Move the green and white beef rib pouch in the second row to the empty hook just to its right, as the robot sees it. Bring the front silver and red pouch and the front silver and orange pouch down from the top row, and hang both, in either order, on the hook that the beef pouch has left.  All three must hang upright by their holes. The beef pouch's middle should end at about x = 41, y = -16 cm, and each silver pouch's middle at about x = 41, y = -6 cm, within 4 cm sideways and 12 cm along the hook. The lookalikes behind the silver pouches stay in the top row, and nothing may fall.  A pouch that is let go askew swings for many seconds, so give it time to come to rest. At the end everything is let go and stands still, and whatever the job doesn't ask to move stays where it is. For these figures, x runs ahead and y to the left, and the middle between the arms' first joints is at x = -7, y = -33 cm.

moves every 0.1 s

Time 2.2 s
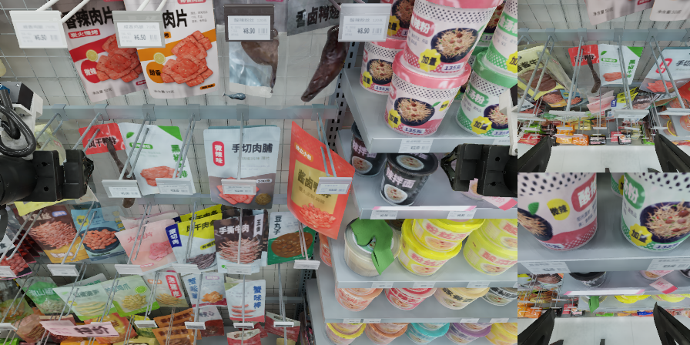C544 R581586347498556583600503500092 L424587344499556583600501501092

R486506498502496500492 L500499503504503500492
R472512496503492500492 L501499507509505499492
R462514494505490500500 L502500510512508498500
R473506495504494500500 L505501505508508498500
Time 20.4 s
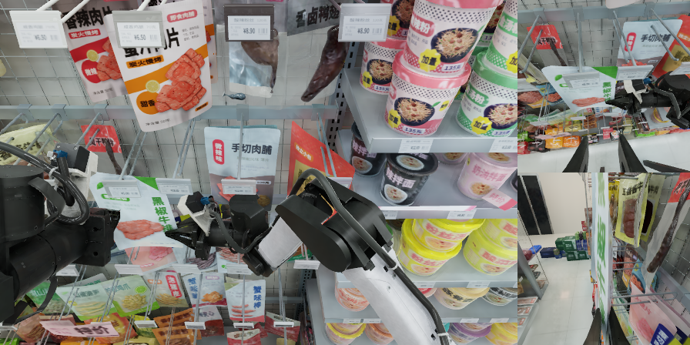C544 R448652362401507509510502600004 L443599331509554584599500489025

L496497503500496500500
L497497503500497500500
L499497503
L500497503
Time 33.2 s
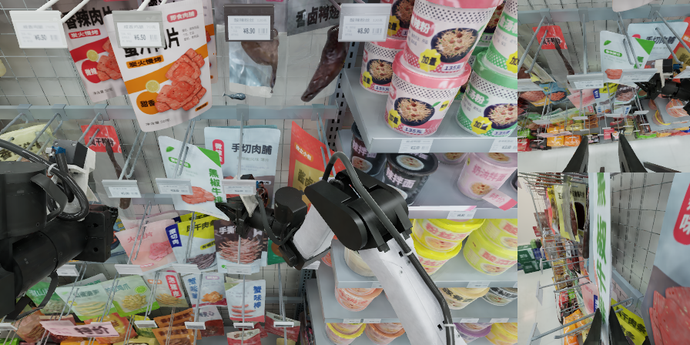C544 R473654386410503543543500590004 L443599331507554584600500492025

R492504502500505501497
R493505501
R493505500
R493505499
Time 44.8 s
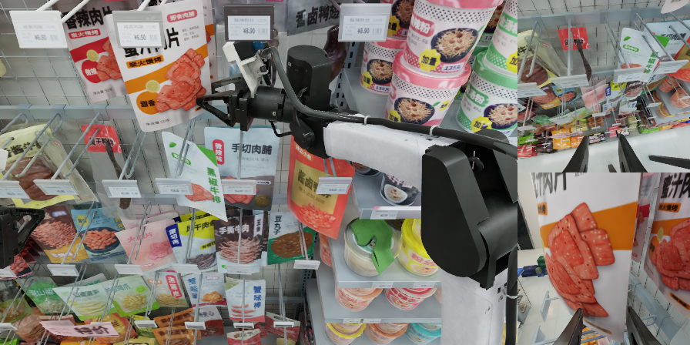C544 R472580384403500524524500597036 L418595328515553583599499483025

R491511491500490499478
R492513488500487498483
R494514487500487498492
R495512488501488498500
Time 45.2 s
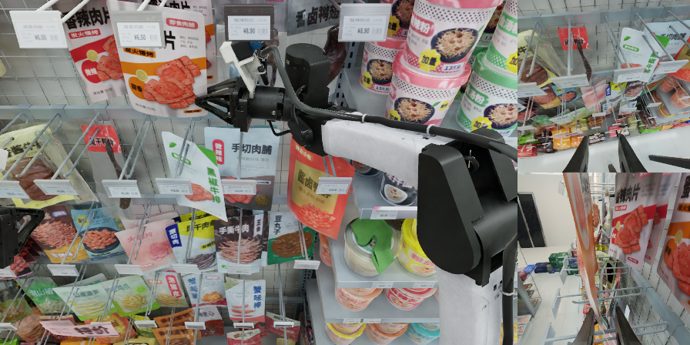C544 R471580381401500515515500599017 L418595328514554583599500483025

R495512488501487499493
R496513490501485499493
R498514491501484499500
R499513495501489498500
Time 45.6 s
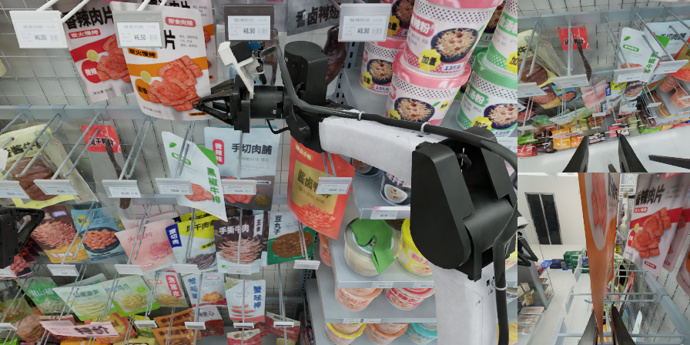C544 R470580377400500500500498600011 L418595328514554583599500483025

R499513497500493498500
R498511499501496499500
R498512502
R498513503
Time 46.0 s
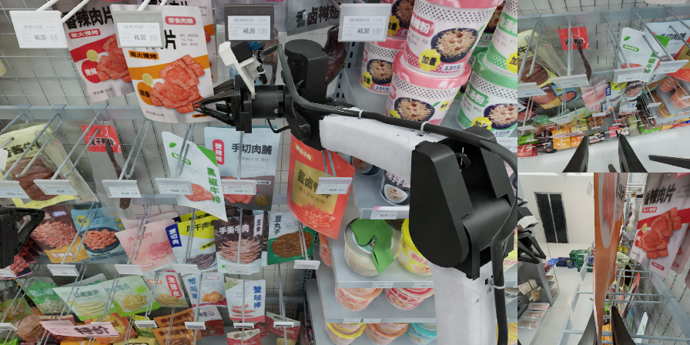C544 R470580376400500496496498600011 L418595328514554583599500483025

R498513504
R498511504
R499507503
R500502501
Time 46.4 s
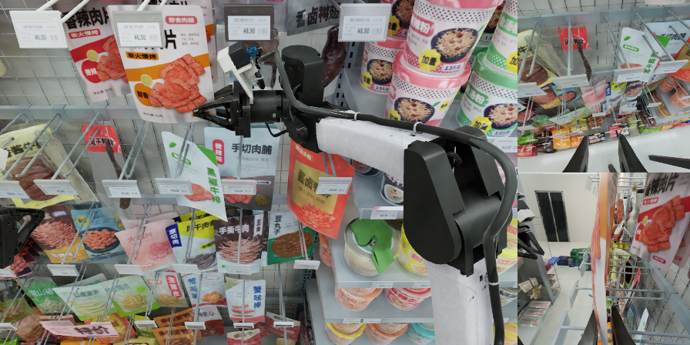C544 R470583377400501495495498600011 L418595328514554583599500483025

hold
hold
hold
R500500500500500500490
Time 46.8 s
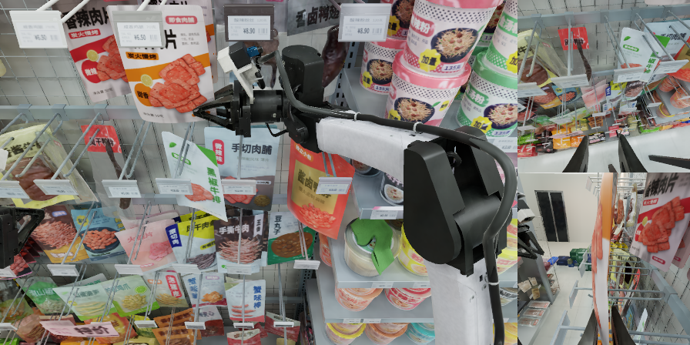C544 R470583377400501495495498600007 L418595328514554583599500483025

R500500500500500500490
hold
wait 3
R501498491499497500499
R501497482500494500499
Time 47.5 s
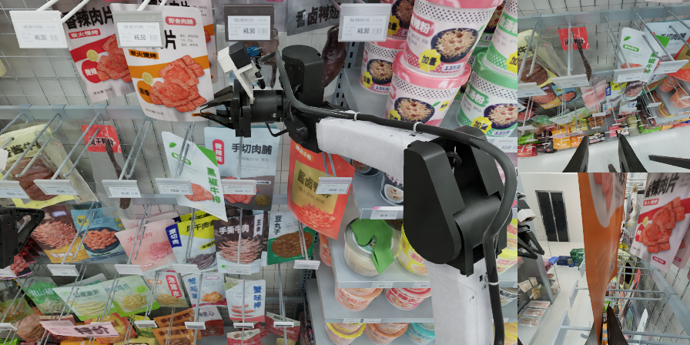C544 R470583377400501495495498600002 L418595328514554583599500483025

R501496476499494500499
R501496473499494500499
R501495472499495500499
R501494473499496500499
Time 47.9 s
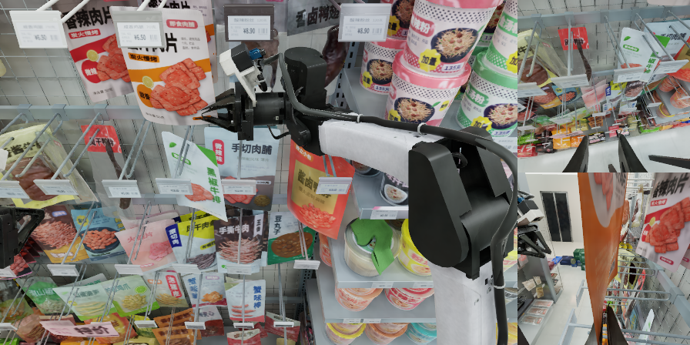C544 R471583374400501492492498600002 L418595328514554583599500483025

R500492473499497500499
R499491473500497500499
R499490474501497500499
R498490474501497500499
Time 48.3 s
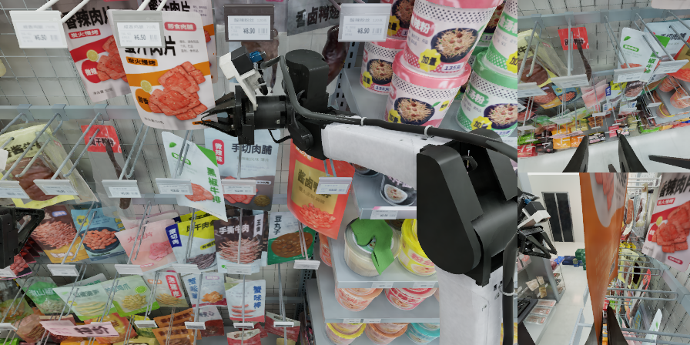C544 R471583370400501491491499600002 L418595328514554583599500483025

R498490474
R499490475
R499490476
R498491475
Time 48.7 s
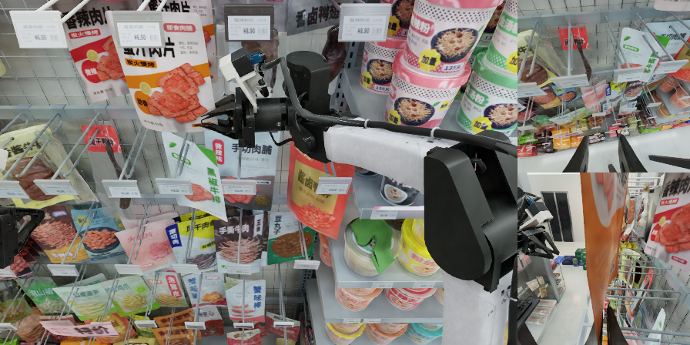C544 R471582368400502492492499600002 L418595328514554583599499483025

R498491473501497501499
R498491472502496501499
R497491473502495501499
R497491475503495501499
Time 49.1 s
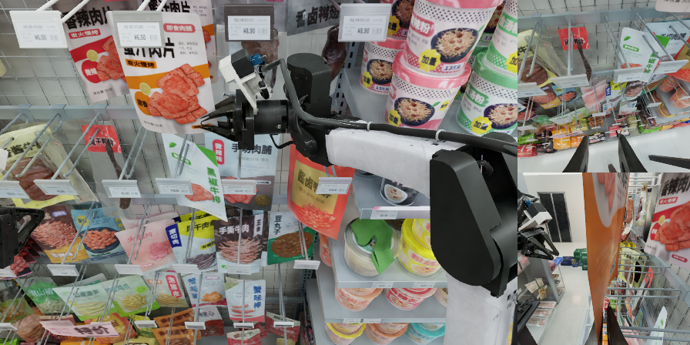C544 R471582367400502494494501600002 L418595328514554583599499483025

R497491475503494501499
R497491476503494501499
R497491476503494501499
R497491476503494501499
R497492478503494501499
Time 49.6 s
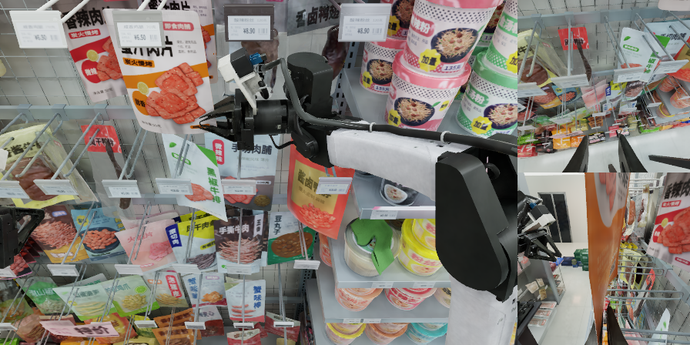C544 R471580364400501492492499600002 L418595328514554583599499483025

R498496483503495501499
R500500495
R503501507
R503498508499503500499
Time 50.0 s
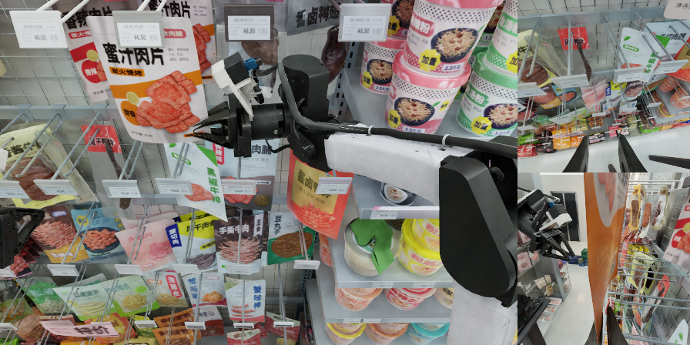C544 R470580359401501487486498599002 L418595328514554583599499483025

R503498508499503500499
R502498507
R501498505
R501498505
R501498504
R501498504
R501498504
R501508503
R500519503
R500531498499503499499
R499543491497503498499
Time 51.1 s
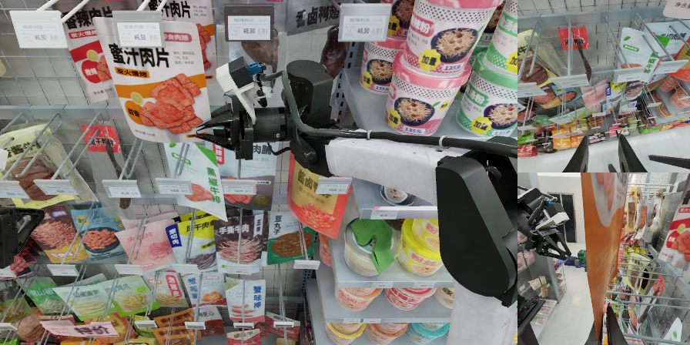C544 R471582360401499489489495599002 L418595328514554583599499483025

R494541479497506497499
R489530468498509498499
R483515458500510499499
R480506456501511500499
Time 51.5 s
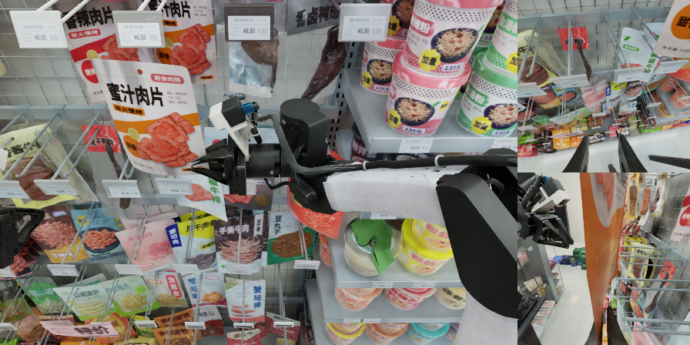C544 R468592350400501497497498600002 L418595328514554583599499483025

R484506467500511500499
R484522479499510498499
R484538488498510496499
R484546490498508495499
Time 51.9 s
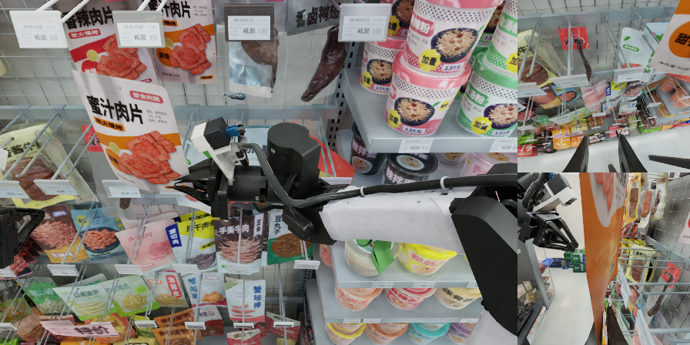C544 R463593342400499505505496600002 L418595328514554583599499483025

R483554491497507494499
R483563494497506492499
R483569494496505491499
R487556495497504492499
